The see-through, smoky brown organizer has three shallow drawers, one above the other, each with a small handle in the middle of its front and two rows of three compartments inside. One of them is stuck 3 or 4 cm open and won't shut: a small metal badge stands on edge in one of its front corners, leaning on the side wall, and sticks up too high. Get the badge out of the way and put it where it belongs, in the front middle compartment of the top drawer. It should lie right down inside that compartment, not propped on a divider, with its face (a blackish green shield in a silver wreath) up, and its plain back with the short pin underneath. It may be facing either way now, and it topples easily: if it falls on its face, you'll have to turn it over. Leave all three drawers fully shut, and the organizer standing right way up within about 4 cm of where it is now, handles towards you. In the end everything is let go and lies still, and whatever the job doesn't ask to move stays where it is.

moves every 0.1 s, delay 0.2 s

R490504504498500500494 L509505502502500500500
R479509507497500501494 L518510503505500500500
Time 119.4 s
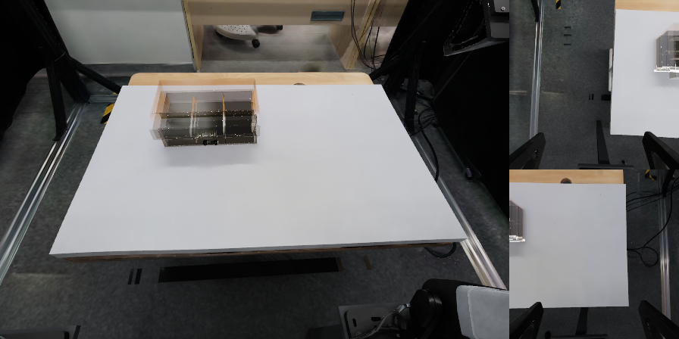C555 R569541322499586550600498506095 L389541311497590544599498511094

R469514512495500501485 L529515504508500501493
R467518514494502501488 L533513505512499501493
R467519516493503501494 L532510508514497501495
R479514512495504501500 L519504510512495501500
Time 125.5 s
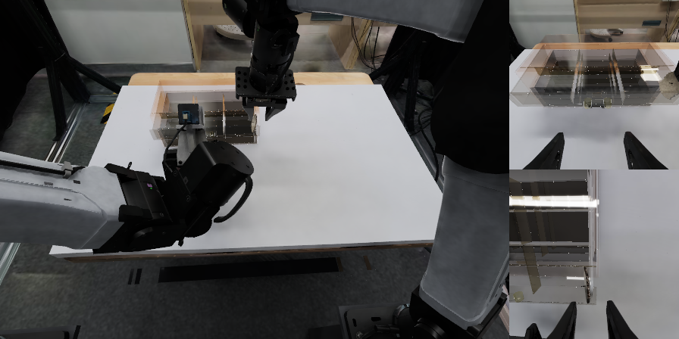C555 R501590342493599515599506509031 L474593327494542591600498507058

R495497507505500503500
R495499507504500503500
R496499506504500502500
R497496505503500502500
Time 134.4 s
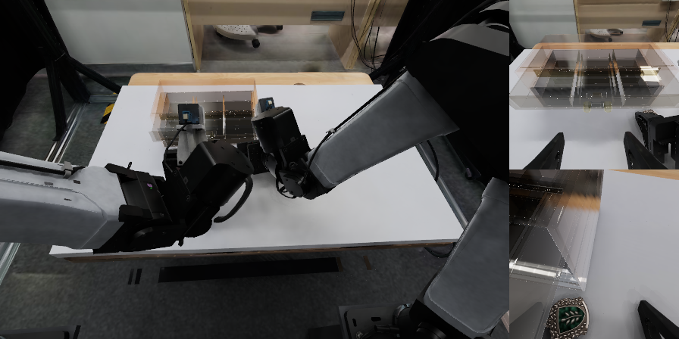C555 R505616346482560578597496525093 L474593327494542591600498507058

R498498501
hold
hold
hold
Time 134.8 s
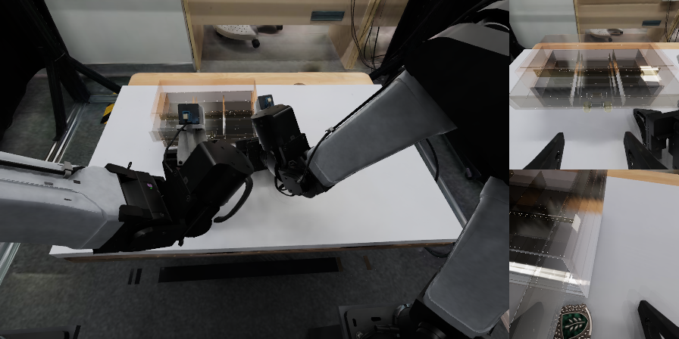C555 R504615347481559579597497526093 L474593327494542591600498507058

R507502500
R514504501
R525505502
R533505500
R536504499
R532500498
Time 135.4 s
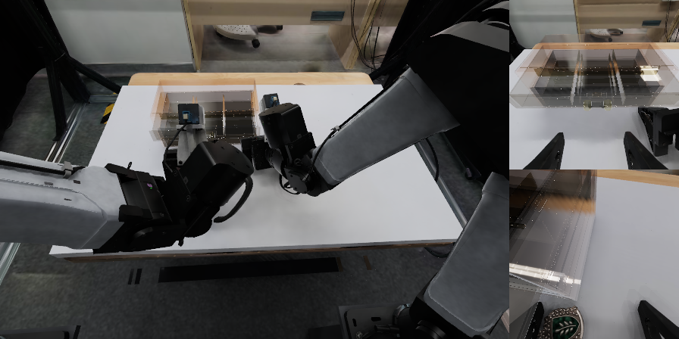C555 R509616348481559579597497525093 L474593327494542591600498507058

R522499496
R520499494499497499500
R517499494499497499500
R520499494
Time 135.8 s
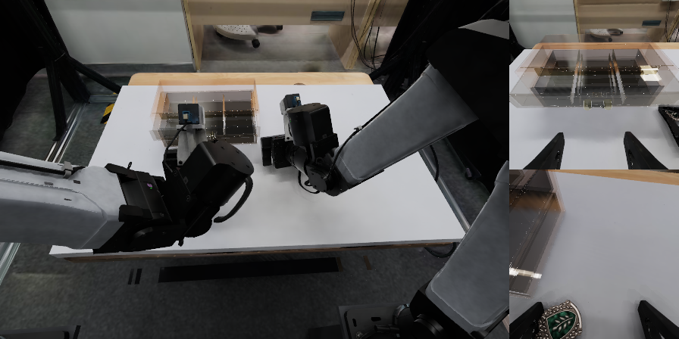C555 R518617350482558579597498524093 L474593327494542591600498507058

R516499494
R513499493
R510499493
R511499493
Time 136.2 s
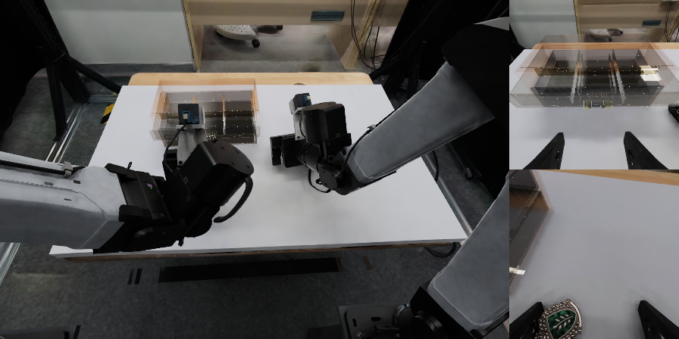C555 R523617351481558579597498525093 L474593327494542591600498507058

R512499493
R512499493
R512499493
R508499493
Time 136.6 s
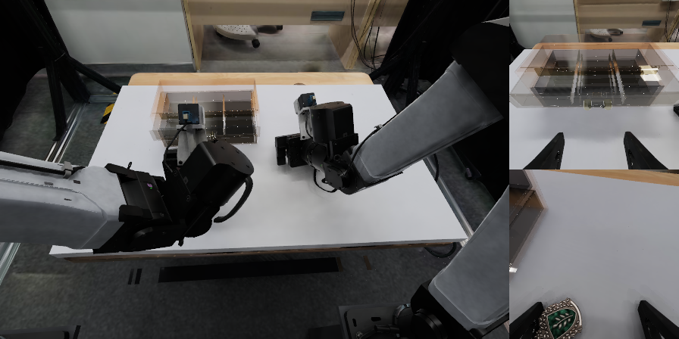C555 R526617351481558579597498525093 L474593327494542591600498507058

R505499492
R503499492
R502499492
R503499492
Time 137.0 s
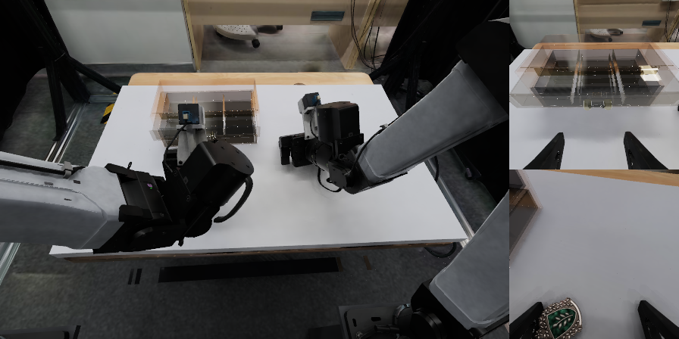C555 R528617351481558579597498525093 L474593327494542591600498507058

R503499492
R502499494
R501499497
hold
R501502498
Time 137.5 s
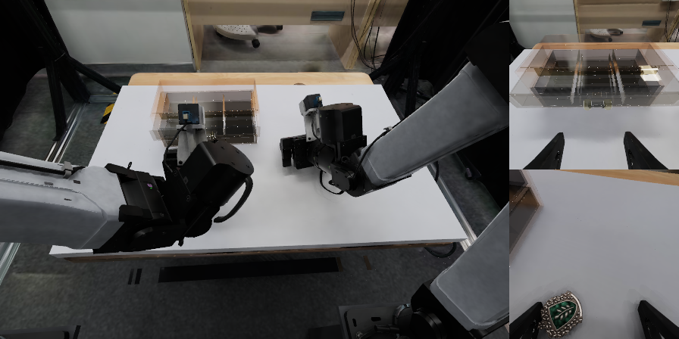C555 R528616350480558579597498526093 L474593327494542591600498507058

R501502499
hold
hold
hold
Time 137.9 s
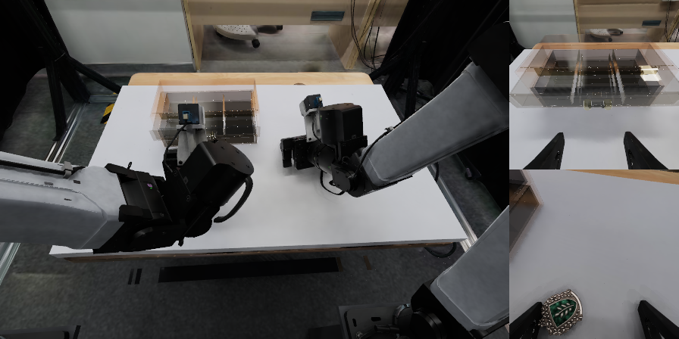C555 R529616349480559578597498526093 L474593327494542591600498507058

R496496499
R492492499499501500500
R491485498495505502500
R493480500491510503500
R494479502487515504500
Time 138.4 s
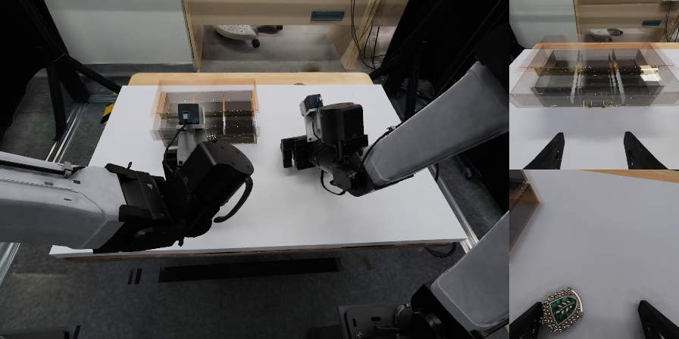C555 R528616348481560577597498526093 L474593327494542591600498507058

R498484501484519505500
R501495496480521504490
R504503491477522504490
R505504490477522503487
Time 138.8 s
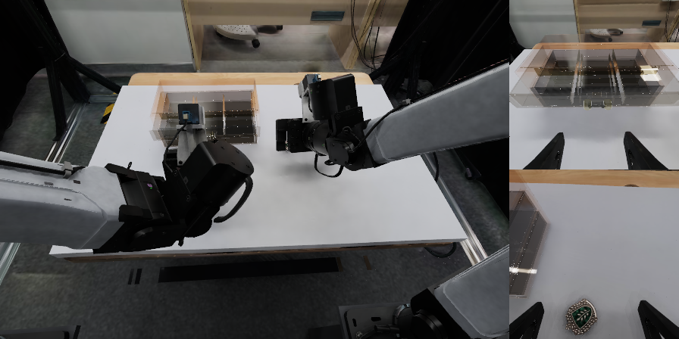C555 R525607351485566574599505516092 L474593327494542591600498507058

R505503490477522503492
R504506490477522503489
R503510489476522503493
R503514487475522502490
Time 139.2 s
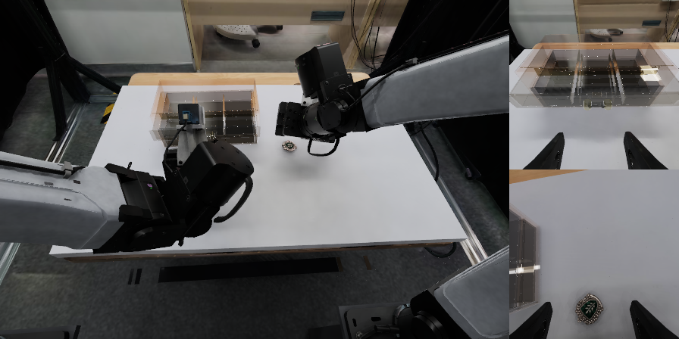C555 R524603351493577563599512496076 L474593327494542591600498507058

R502514486475522502494
R501514486476522502493 L501502508500500500493
R500514486477520502495 L502505515500501500493
R500514486481515501500 L503505515
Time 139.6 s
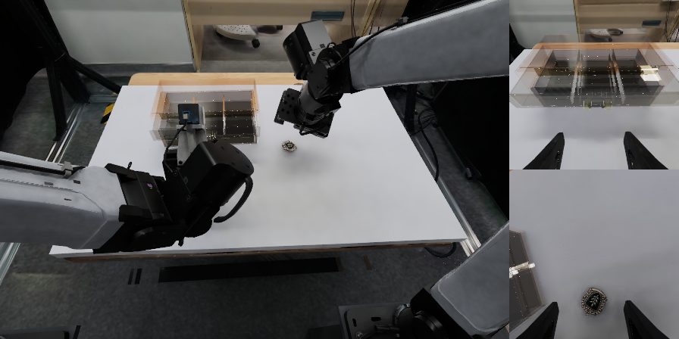C555 R524603352500588547596514474064 L474593327495542591600498507057

R500513486482515502495 L502503517
R500512487482514502500 L502501517
R499511490484514502500 L502500517
R499511491484513501500 L501500516
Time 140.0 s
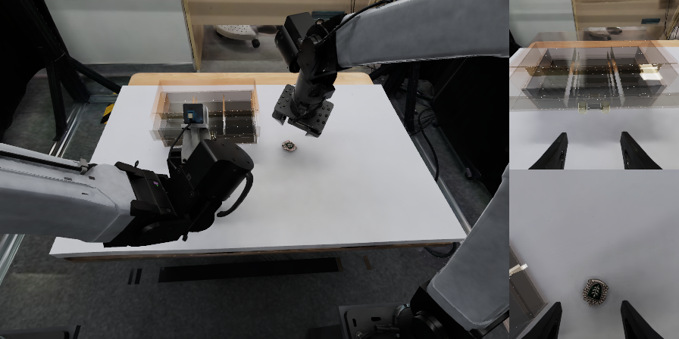C555 R523604350503594535591512460059 L475595329495542591600498506052

R501512490484513501500 L500499514
R501512492484514501500 L499498513
R501511492486512500500 L499498511
R500512491484513501492 L499499509
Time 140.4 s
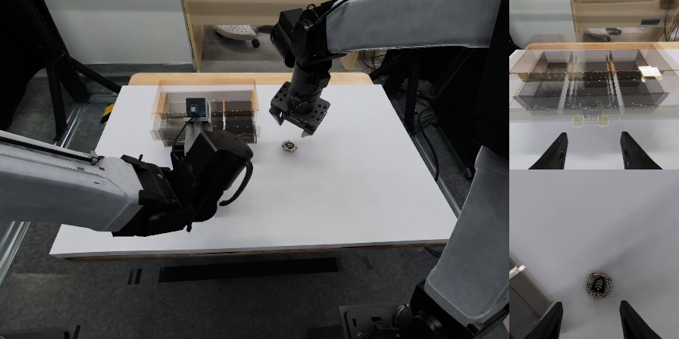C555 R522604350502597522585510448057 L476596333496542591600498506052

R500512490482515501492 L499500507
R500512491482514501494 L500500505
R501512489483513501500 L499499505
R503511487487509499500 L499499505
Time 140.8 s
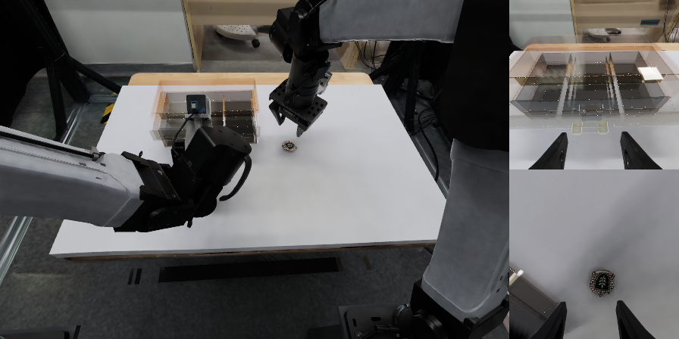C555 R521605351500599512578507438049 L476596335496542591600498505052

R503509487490506498500 L499499505
R503508490492504498500 L499499504
R502508493494503498500 L499500502
R502508494494502498500
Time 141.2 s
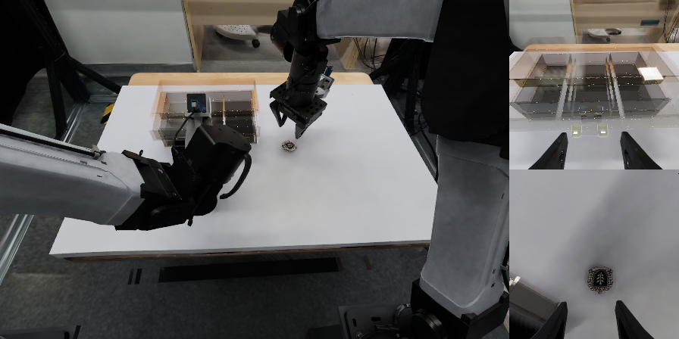C555 R521606350499600504573504432048 L476595336496542591600498506052

R502508495495502497500
R502508495495501498500
R502505496497501498500
R501502497
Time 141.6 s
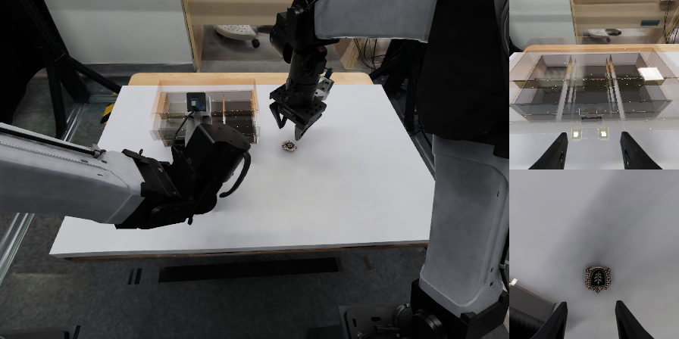C555 R521607349500600501572501431048 L476595336496542591600498505052

hold
hold
hold
hold
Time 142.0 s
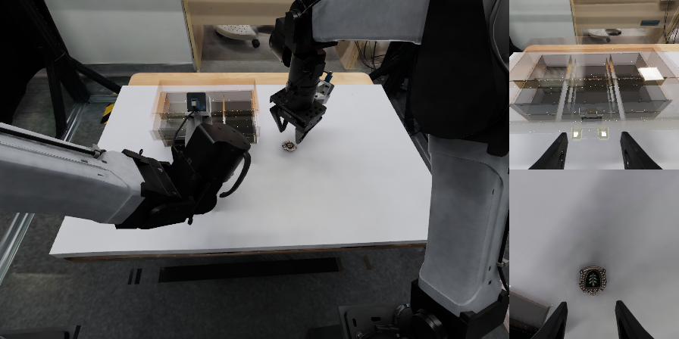C555 R521608348501600498571498430048 L476595336496542591600498505052

R501508501 L498500501
R502517501 L497499503500499500500
R502523500 L497499503
R502527498 L499499501
R502526499
R501523501
R501517501 L501499500500500500495
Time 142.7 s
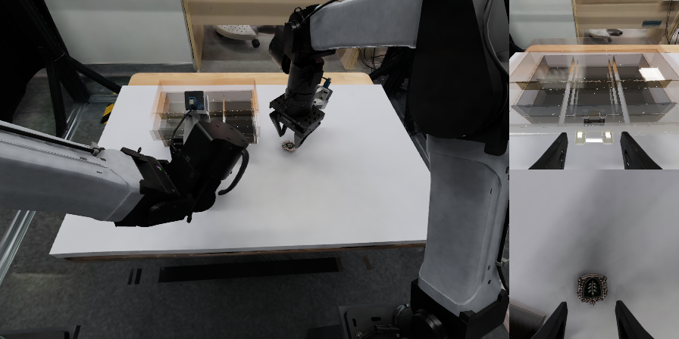C555 R521612347501600498571498430048 L475595337495542591600498506052

R501512501 L501499500500500500495
R501509500 L501500500500500500495
R502508499 L500500499500500500495
R502508498 L500501499500500500495
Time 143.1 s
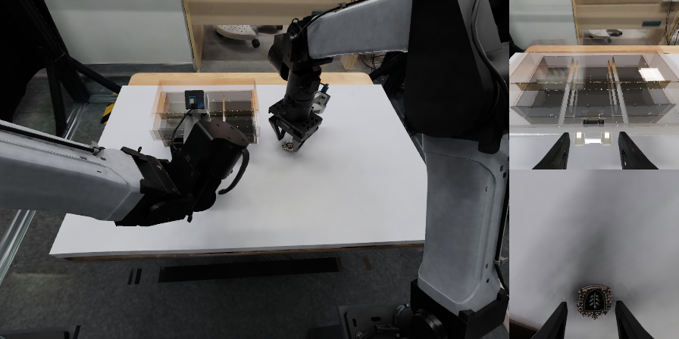C555 R521615348501600499571499430048 L475595337495541591600497506048

R502508498 L500501499500500500495
R502507498 L500501499500500500495
R502505499 L500501499500500500495
R501502500 L500501499500500500495
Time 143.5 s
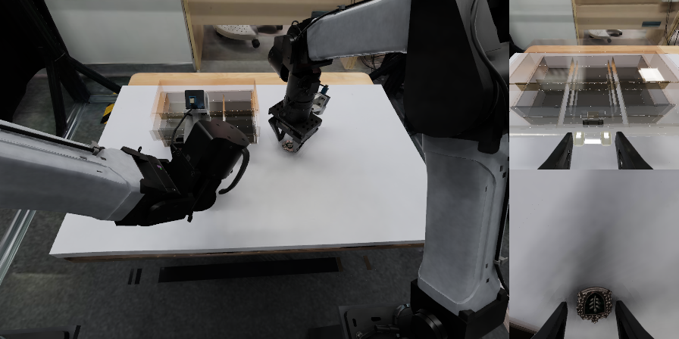C555 R521616348501600499571499430048 L475595337495541591600497506041

L500501499500500500495
L500501499500500500495
L500501499500501500495
L500500500500501500495
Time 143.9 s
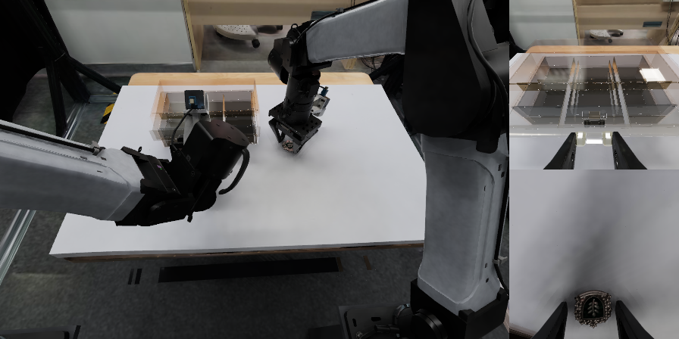C555 R521617348501600499571499430048 L475595337494541591600498507035

L500501500500501500495
L501501493500501500508
L502501489
L500501486
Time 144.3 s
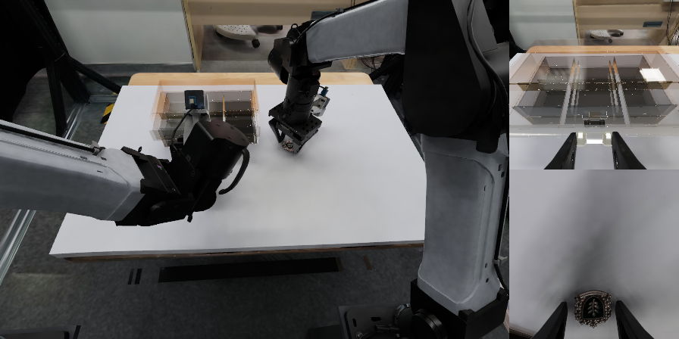C555 R521617348501600499571499430048 L475595337494541591600498507035

L500501487
L500501486
L500501486
L500501484
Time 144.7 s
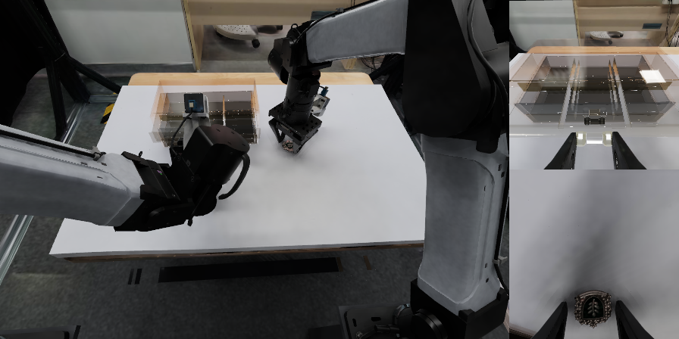C555 R521617348501600499571499430048 L475595336494540591600497507035

L500501483
L500501483
L500501486
L500501489
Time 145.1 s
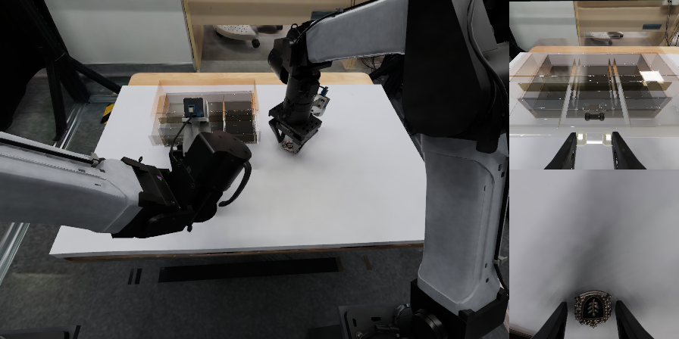C555 R521617348501600499571499430048 L475595333494539592600497508035

L500501491
L499501492
L499501492
L499501493
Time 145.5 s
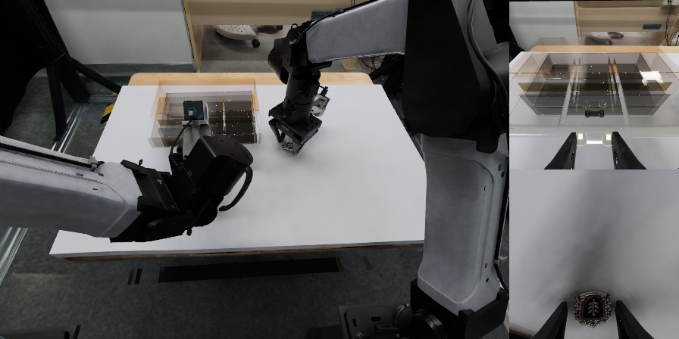C555 R521617348501600499571499430048 L475595332494539592600497508035

L499501496
L499501498
hold
hold
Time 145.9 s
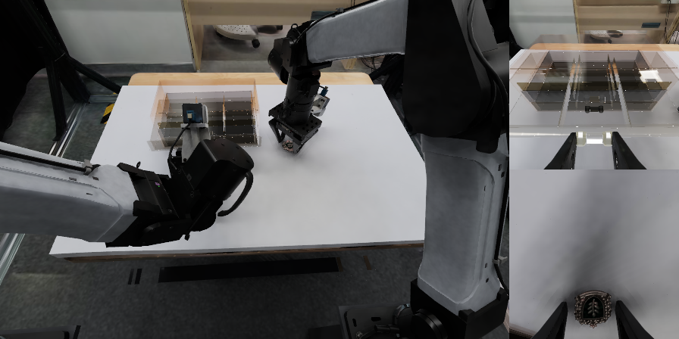C555 R521617348501600499571499430048 L475595330495540591600497507035

hold
hold
R501501499502500502500 L499501500500500501523
R501501498503500503500 L499501500500500501523
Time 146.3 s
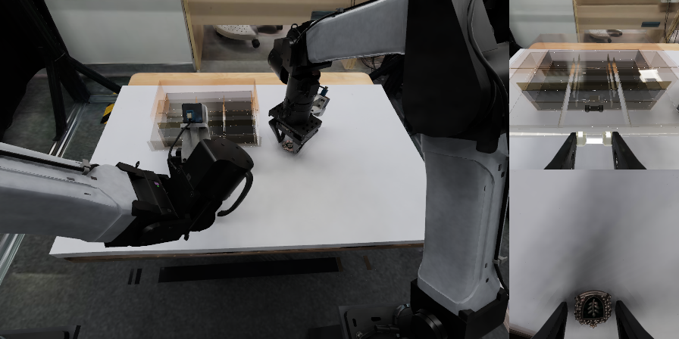C555 R521617348501600499571499430048 L475595330495541591600497507035

R501501499503500503500 L500498502501499500514
R501502499 L501494503
R501502499499500502495 L502495496502498498500
R501502499499500502495 L503497489502499498500
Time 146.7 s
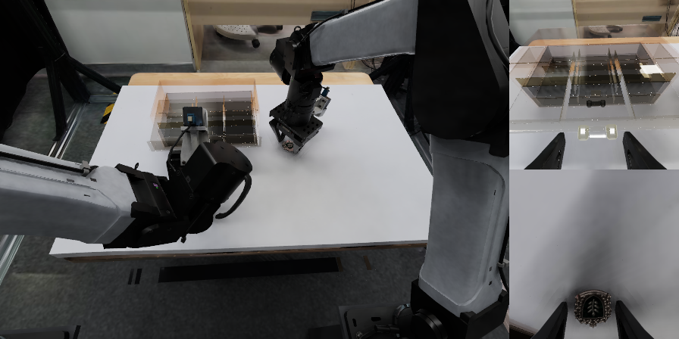C555 R521617348499600503571502430048 L474597329495543590600499506057

R501502498499500501494 L503499483502498498500
R500502499499500502494 L500499481503497498500
R500502500499500502494 L495499484503496498500
R499501500499500502494 L493497487503495498500
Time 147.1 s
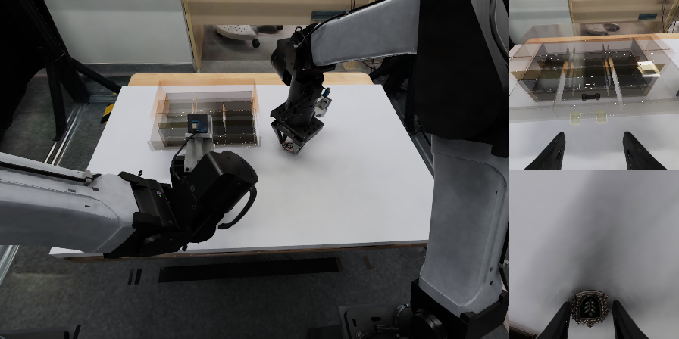C555 R522617347500600502571502430041 L477598325497544590600500503057

R498501501500500502494 L493496492503495498500
R497501502500500502494 L494495493503495498500
R497501503500500502494 L495495493503496498500
R497501503501500502495 L494496492503496498500
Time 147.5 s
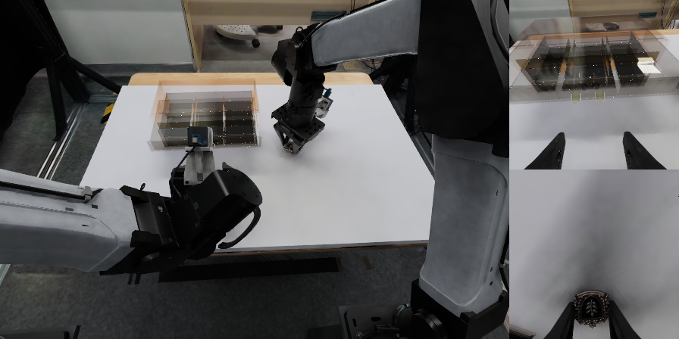C555 R522617346500600501571501430034 L477599321497544590600500503057

R497501503501500502495 L495496492503496498500
R497501503501500502507 L494496495503496498500
R497501503 L494495498503496498500
R497501503 L494494500503496498500
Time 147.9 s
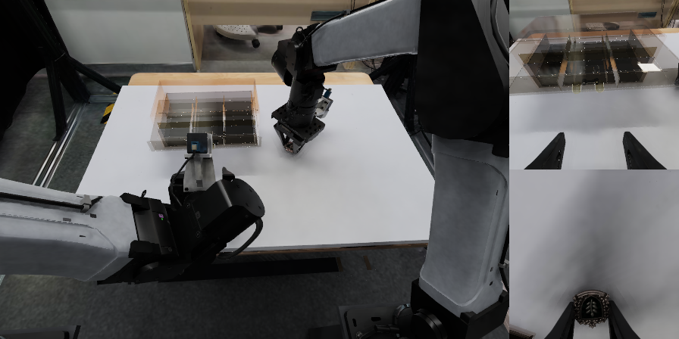C555 R523617346500600501571500430033 L477599318497544590600500503057

R497501503 L494494500503496498500
R497501503 L495494501503496498500
R497501503 L495494501503497498500
R497501503 L496495501503497499500
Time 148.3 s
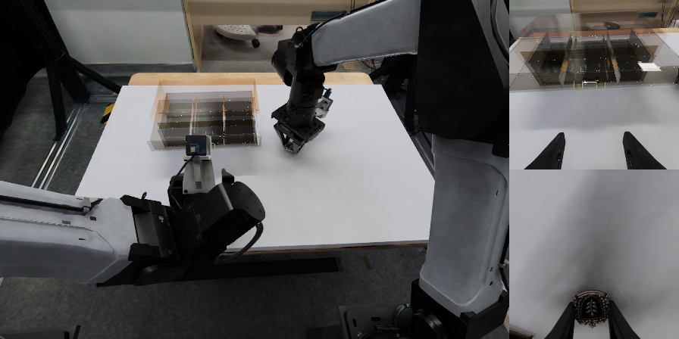C555 R523617346500600501571500430033 L477599317496543590600499504057

R497501503 L497496500
R497501503 L499498501
R497501503 L501499500
R497501503
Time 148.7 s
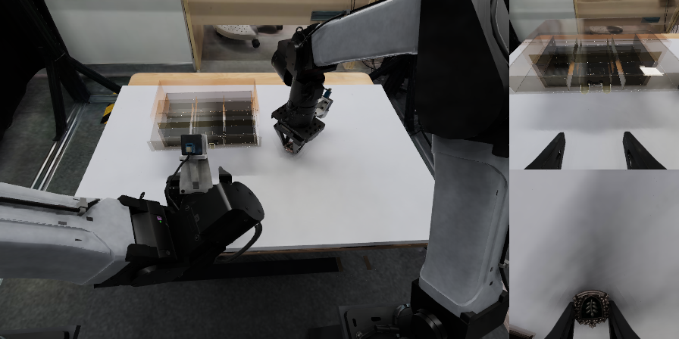C555 R523617346500600501571500430033 L475598317494541591600498507057

R497501503
R497501503
R497501503
R497501503
R497501503
R498496501
R499491500
R498480500501495502500
R498469500502491501500
R497451500504484500500
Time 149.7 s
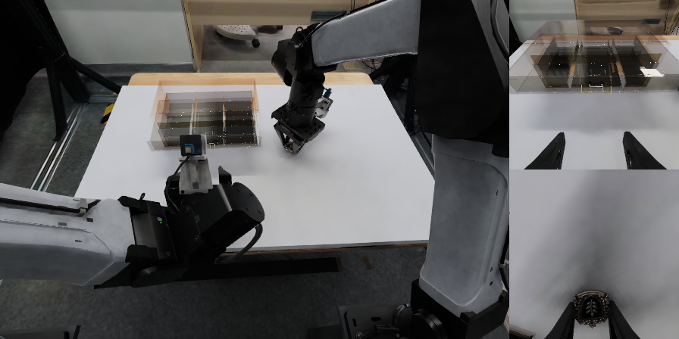C555 R523617346500600501571500430033 L475598317494541591600498507057

R496433500505479500500
R493418500507475499500
R495430498506481500500
R496433493505480499500
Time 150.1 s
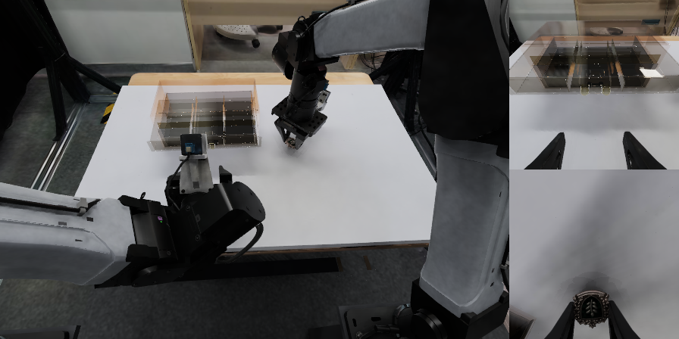C555 R522611347501600502580501440033 L476598317494541591600498507057

R487442486503478497500
R477441485503474497500
R464448484504475498500
R459460482504478498500
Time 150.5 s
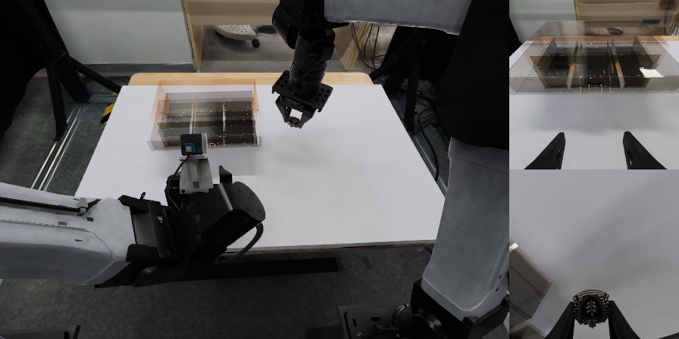C555 R520597348501600508590503457033 L476598317494541591600498507057

R463472481502482497500
R463480483502484497500
R461485486502486497500
R463490487501487497500
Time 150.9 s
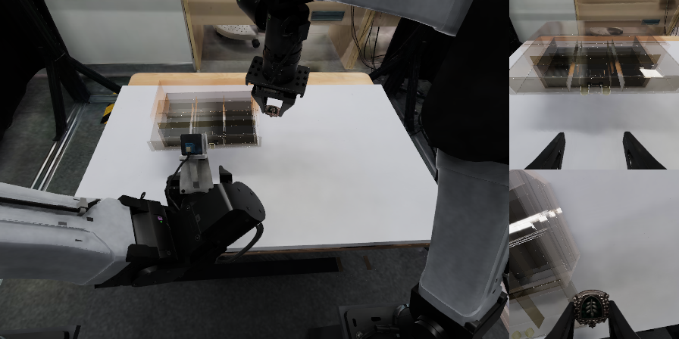C555 R507588345500599513598503478033 L476598317494541591600498507057

R461490487501487498500
R460489487501487498500
R462488487502487498500
R466490488501489498500
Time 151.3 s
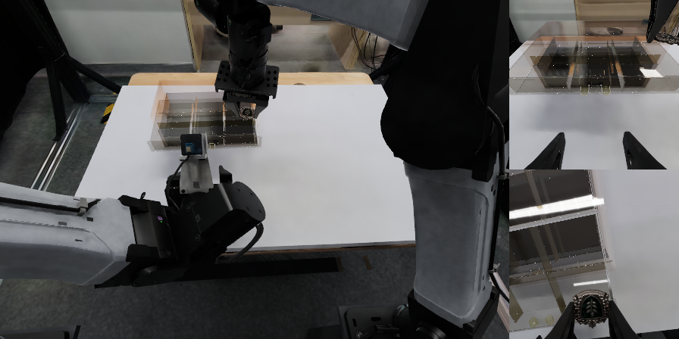C555 R494588342500599515600501492033 L476598317494541591600498507057

R473492487500491498500
R479493490499493498500
R485493490498494498500
R491491491499496499500
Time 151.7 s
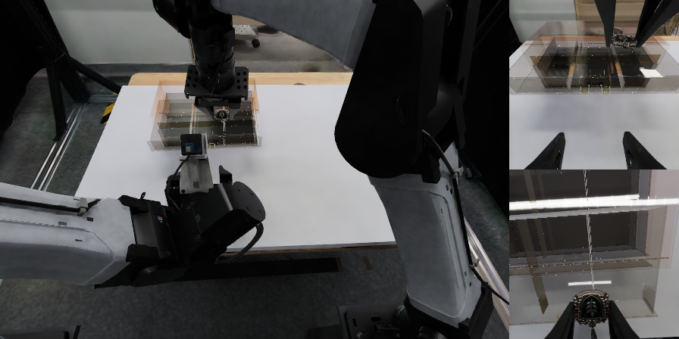C555 R482589340499599517600500504033 L476598317494541591600498507057

R493492491498497499500
R494493491498497499500
R492494492498497499500
R492496490497497499500
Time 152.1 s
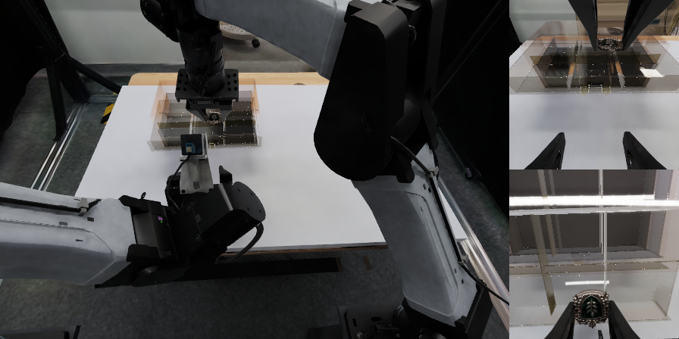C555 R479590340500599516600499507033 L476598317494541591600498507057

R491495490497498499500
R491494490497498500500
R493493490497498500500
R497492488497498500500
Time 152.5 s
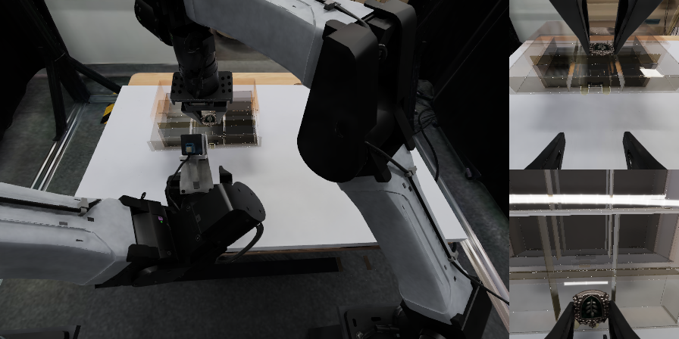C555 R476592340501599515600498508033 L476598317494541591600498507057

R498490489497499500500
R498489489
R498489489
R499490489
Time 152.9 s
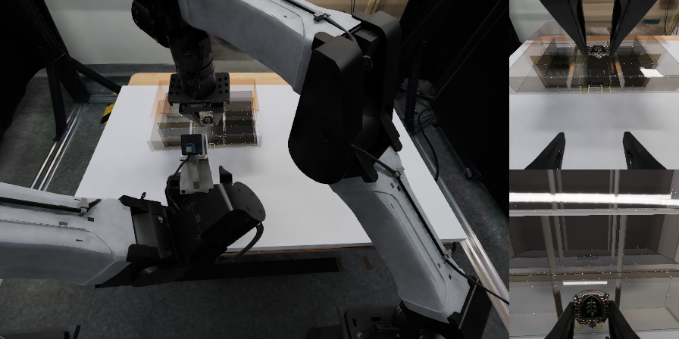C555 R476592340501599514600497509033 L476598317494541591600498507057

R498492490
R498491493
R498493497
R500496499
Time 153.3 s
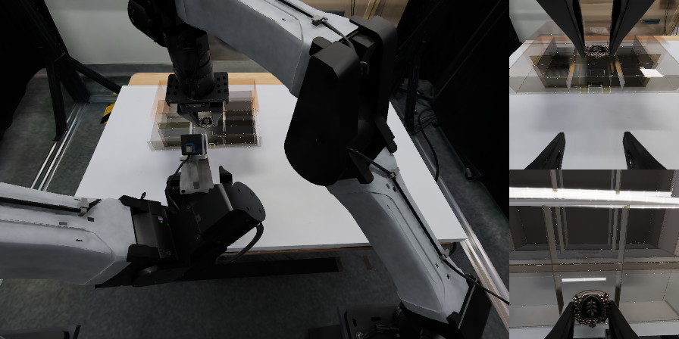C555 R475591338502599512599497510033 L476598317494541591600498507057

R500496501
R500498501
R500498501
R500498501
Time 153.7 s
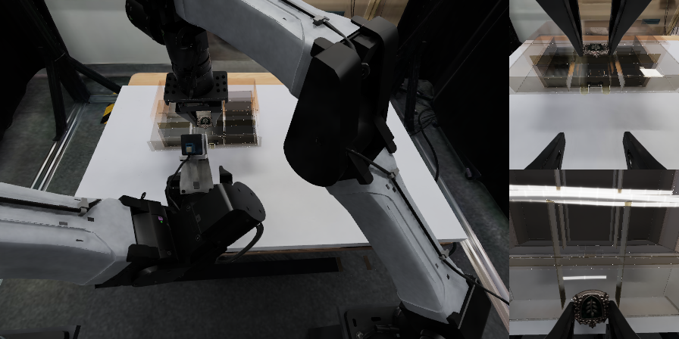C555 R475590337502599511599497510033 L476598317494541591600498507057

R500498501
R500498501
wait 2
R500498501
R500498501
R500497501
R500497501
R500504501
R499510502
R499513502
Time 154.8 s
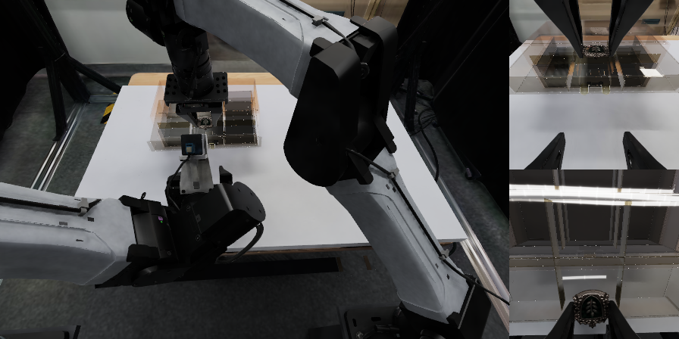C555 R475591337502599511599497510033 L476598317494541591600498507057

R496512504
R496510504502500502500
R496508505503500503500
R497505504502500502500
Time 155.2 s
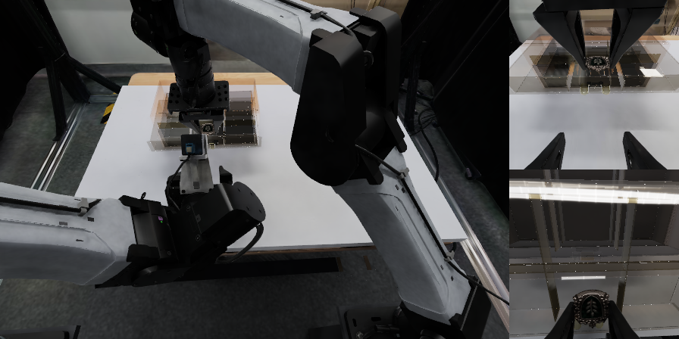C555 R476595337503599510599496510033 L476598317494541591600498507057

R496503504502500502500
R496505504
R497507503
R499506502
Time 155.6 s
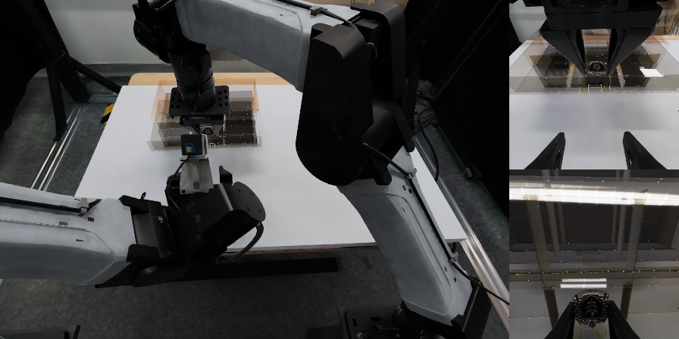C555 R475597337502599511599497510033 L476598317494541591600498507057

R498502502
hold
hold
hold
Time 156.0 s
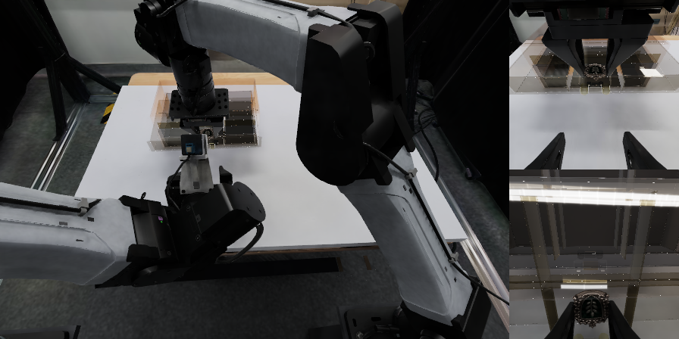C555 R475599337501599512599498510033 L476598317494541591600498507057

R500500501501500500514
R500500501501500500511
R500500500501500500506
hold
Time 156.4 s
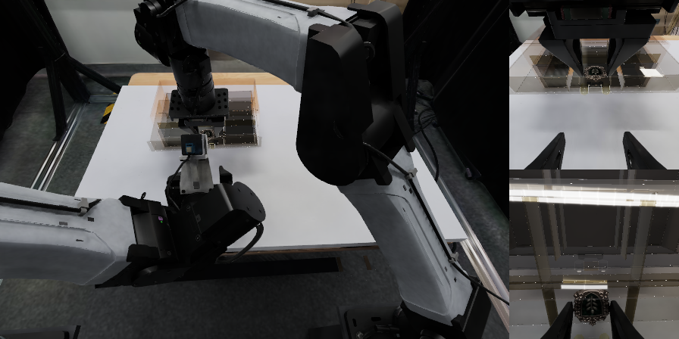C555 R475599337501599512600498510041 L476598317494541591600498507057

hold
hold
hold
hold
